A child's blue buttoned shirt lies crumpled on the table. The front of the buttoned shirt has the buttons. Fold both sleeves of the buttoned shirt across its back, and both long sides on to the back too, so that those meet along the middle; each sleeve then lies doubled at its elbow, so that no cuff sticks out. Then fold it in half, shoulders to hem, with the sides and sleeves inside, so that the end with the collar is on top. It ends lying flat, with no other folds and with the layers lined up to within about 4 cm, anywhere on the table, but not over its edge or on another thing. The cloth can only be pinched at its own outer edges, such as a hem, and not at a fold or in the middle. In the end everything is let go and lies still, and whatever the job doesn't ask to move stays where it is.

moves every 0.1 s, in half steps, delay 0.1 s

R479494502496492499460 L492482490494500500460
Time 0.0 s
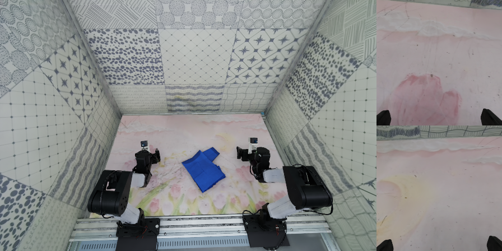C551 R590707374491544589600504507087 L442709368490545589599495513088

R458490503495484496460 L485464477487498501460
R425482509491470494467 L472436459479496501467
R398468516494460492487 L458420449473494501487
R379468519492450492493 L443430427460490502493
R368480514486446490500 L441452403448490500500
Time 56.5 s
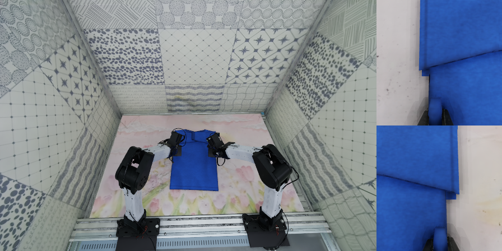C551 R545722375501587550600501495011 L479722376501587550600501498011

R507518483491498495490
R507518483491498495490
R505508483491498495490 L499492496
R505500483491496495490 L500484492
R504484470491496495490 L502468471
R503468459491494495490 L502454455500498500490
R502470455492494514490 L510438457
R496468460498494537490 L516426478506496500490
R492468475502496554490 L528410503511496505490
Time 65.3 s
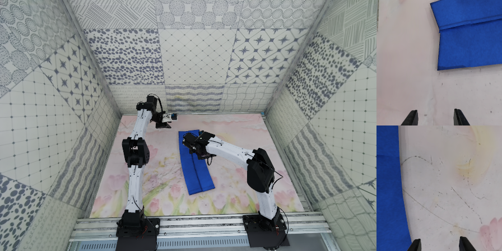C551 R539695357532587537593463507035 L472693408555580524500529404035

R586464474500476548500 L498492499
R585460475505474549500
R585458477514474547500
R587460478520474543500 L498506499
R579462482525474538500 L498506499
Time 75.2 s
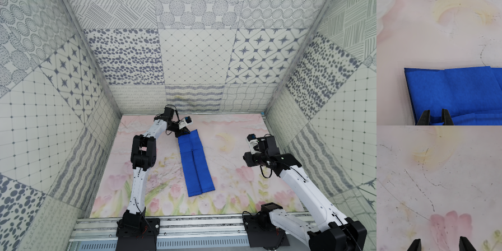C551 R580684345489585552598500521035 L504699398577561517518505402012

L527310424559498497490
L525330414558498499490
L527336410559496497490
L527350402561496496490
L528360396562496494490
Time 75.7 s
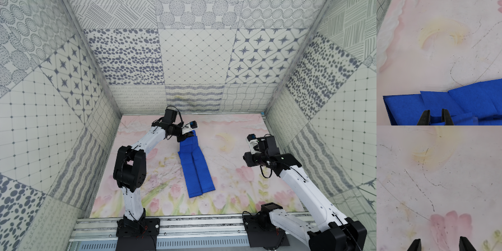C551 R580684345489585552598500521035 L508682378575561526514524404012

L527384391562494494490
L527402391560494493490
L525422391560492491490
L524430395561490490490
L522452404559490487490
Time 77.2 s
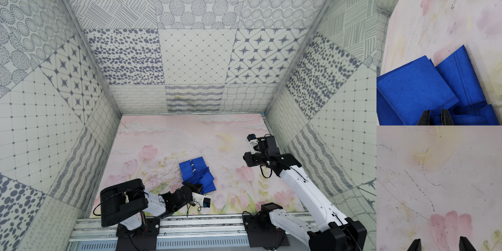C551 R580684345489585552598500521035 L519712316569543558503578437012

L512474495503500480490
L511476491498502485490
L509476488497504487490
L509478488497504487490
L509478488497504487490
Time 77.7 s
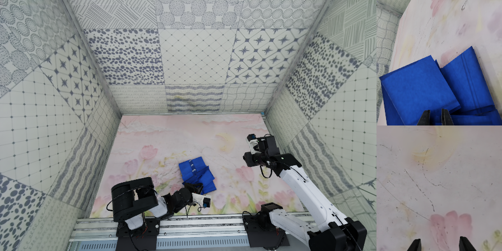C551 R580684345489585552598500521035 L519712317570538561508580441012

L511478491497502489490
L510480492497502489490
L507484496498502491490
L506488500
L504490501
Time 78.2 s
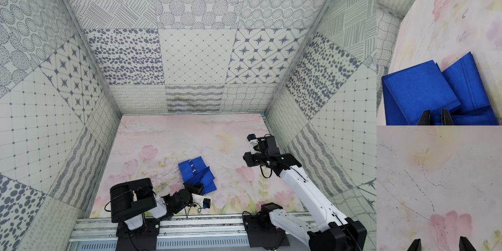C551 R580684345489585552598500521035 L520711315572536559511578439012

L504490501
L503490503
L503492503
L501494504
L501494504
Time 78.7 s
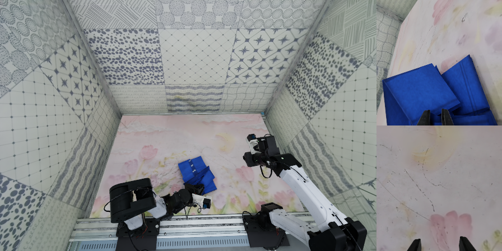C551 R580684345489585552598500521035 L521710315573535558511578438012

L498496506
L498496506
L498498506
L499498504
L499498504
hold
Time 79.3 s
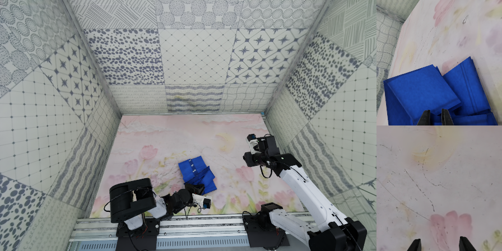C551 R580684345489585552598500521035 L521709315573535558512578439012

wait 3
L499500502501498502524
L499500502501498502524
L499500502502498501519
hold
hold
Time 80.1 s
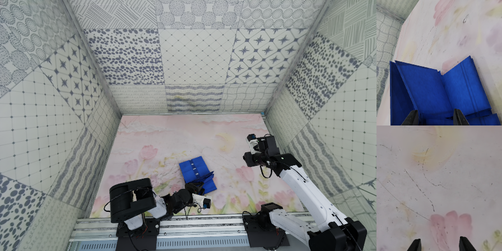C551 R580684345489585552598500521035 L521710315573535559512578439035

hold
hold
hold
L489478495498500499500
L474458489494498500500
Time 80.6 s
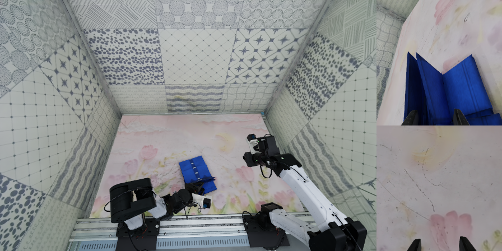C551 R580684345489585552598500521035 L520710315573535559512579439035

L445434487484492500500
L421434485473486501500
L391464491454474510500
L373492495437464518500
L364508507426452521500
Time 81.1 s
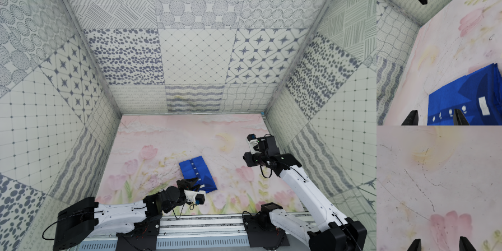C551 R580684345489585552598500521035 L511688314573529562526572435035

L357516507419446517500
L356524504418440513500
L359524499419438507500
L372516490423438500500
L379504488430436491500
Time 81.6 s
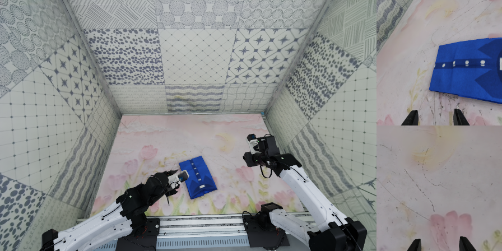C551 R580684345489585552598500521035 L486680320548555568553544427035

L390494487436434485500
L396492486439432481500
L409494484443434480500
L420494482448438480500
L437496479456448480500
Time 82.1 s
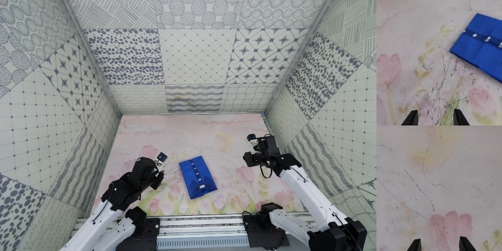C551 R580684345489585552598500521035 L464675323522574563587514454035

L448494480463456482500
L471498478475474487500
L487500478484486489500
L498502479489496493500
L499500481493498494500
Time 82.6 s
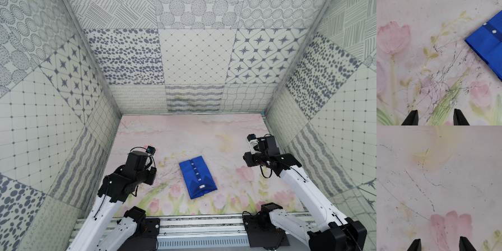C551 R580684345489585552598500521035 L458675323516581557595503469035

L498498485495498496500
L497496487495498496500
L497496489
L498494493
L499496496
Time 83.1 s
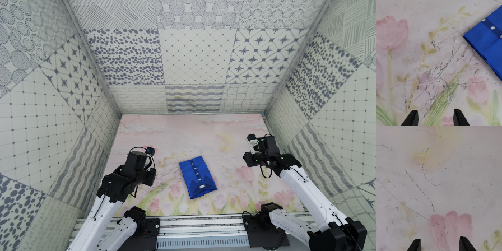C551 R580684345489585552598500521035 L457675321516582554595501470035

hold
hold
hold
hold
hold
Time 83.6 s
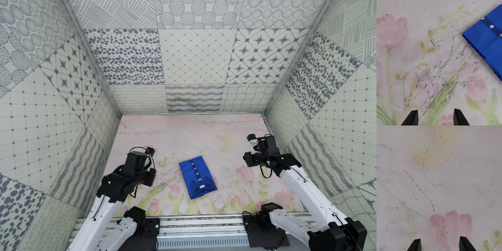C551 R580684345489585552598500521035 L457675321517583554595501470035

hold
hold
hold
hold
hold
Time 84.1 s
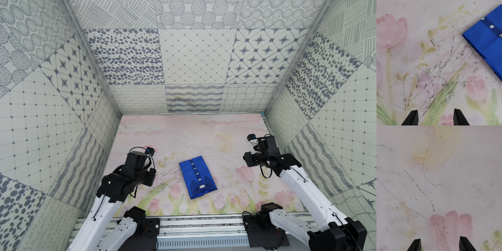C551 R580684345489585552598500521035 L457675321517583554595501470035

hold
hold
hold
hold
hold
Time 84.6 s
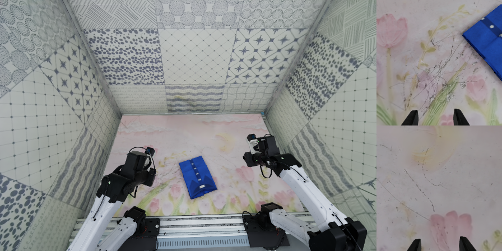C551 R580684345489585552598500521035 L457675321517583554595501470035

done
